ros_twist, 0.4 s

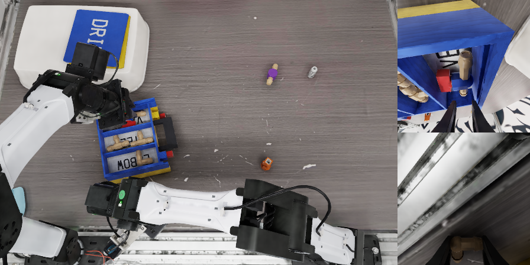R 79 118 16, 1 1 -100, 66 75 2, 37. L 315 166 90, 19 -36 -91, 98 16 14, 22. Camera -8 -7 851, 33 1 -94, 0 -100 -2

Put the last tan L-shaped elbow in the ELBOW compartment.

right_twist: {linear: {x: 0.012, y: -0.023, z: 0.097}, angular: {x: 0.08, y: 0.07, z: -0.86}}
right_gripper: {position: 0.000}
left_twist: {linear: {x: -0.031, y: 0.017, z: 0.066}, angular: {x: 0.11, y: 0.07, z: -0.23}}
left_gripper: {position: 0.021}
